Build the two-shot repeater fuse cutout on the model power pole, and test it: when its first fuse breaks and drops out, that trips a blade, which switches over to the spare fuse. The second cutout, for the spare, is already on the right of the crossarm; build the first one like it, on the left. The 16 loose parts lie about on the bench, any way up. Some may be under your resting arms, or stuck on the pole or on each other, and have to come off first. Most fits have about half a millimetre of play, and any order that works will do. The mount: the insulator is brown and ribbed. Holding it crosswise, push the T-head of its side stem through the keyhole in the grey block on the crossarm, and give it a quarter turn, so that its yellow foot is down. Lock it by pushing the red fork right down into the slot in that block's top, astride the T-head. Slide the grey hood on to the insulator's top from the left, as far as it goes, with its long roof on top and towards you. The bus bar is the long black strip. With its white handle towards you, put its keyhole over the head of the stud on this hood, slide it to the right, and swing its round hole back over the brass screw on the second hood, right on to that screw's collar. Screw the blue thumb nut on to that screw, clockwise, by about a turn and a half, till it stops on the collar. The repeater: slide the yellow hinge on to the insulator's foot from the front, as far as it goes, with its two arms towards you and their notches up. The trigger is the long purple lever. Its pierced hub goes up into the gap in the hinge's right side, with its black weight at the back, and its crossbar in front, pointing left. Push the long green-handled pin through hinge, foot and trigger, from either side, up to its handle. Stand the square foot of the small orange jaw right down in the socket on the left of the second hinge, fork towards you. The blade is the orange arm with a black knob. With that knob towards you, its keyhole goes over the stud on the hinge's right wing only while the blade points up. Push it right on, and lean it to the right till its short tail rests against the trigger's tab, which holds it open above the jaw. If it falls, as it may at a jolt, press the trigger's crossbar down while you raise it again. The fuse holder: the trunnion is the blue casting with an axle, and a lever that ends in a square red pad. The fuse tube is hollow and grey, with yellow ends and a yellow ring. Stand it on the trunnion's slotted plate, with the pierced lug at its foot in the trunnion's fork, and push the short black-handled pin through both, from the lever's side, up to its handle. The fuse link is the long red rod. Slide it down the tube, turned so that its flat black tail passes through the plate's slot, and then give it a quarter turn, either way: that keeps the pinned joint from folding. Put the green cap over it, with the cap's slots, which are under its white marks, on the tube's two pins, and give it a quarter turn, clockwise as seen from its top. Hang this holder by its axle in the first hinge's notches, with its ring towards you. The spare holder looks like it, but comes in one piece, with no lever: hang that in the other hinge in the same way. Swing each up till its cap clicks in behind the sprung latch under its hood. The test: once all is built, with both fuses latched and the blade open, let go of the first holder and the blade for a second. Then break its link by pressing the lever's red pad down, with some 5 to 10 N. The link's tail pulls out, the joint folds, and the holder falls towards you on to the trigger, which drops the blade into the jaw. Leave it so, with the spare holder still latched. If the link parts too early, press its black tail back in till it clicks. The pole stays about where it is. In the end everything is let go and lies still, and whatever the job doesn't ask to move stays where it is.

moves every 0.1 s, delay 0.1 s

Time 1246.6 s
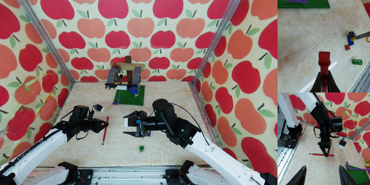C549 R482621304405531508496464593059 L449668326563568537575459449011

R497492501 L531456498528525490490
R498493500 L530455495529524490490
R498493500 L529455493529524490490
R498494500 L527455491529524490490
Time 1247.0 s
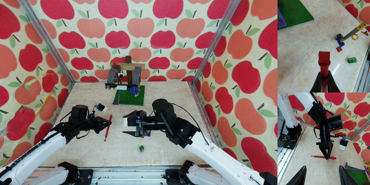C549 R481621304405531508496464593059 L456661326574557537561468428011

R498494500 L525455490530523490490
R498494500 L524455487530523490490
R498494500 L524455485530523490490
R498494500 L523454483531523490490
